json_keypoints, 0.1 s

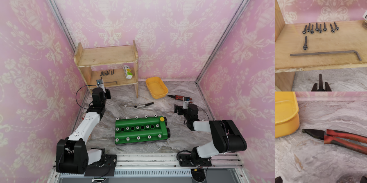R 380 -289 89, 90 3 -44, 2 -100 -2, 95. L 416 308 261, 95 12 -28, 12 -99 -1, 10. Camera -122 66 885, 63 0 -77, 0 -100 0
{"right": {"points": [272.1, -292.9, 141.6, 378.4, -231.9, 89.9, 381.2, -346.7, 87.6]}, "left": {"points": [301.4, 294.0, 294.9, 417.4, 293.3, 261.0, 413.8, 323.0, 261.2]}}

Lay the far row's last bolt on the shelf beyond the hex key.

{"right": {"points": [272.1, -292.9, 141.7, 378.5, -231.8, 90.1, 381.2, -346.6, 87.7]}, "left": {"points": [363.8, 317.0, 312.0, 482.5, 320.8, 292.4, 480.2, 340.6, 292.2]}}
